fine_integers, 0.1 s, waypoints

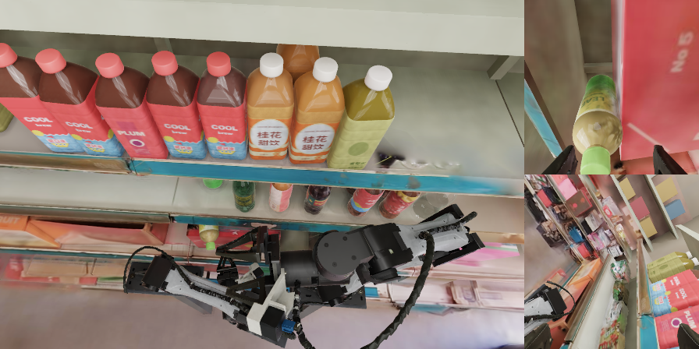R -44 11 716, -9 99 -12, 52 15 84, 91. L 107 79 213, 97 22 -5, -5 -1 -100, 57. Camera -146 -45 1236, 49 2 -87, 6 -100 1
-4406,1070,71638,-4785,-20239,-17449,9096,10655,7894,21297,-13465,10823,-10178,5681

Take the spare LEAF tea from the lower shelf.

-4396,1137,70814,-4691,-20592,-17269,9078,10725,8943,22531,-12641,10751,-9794,5586
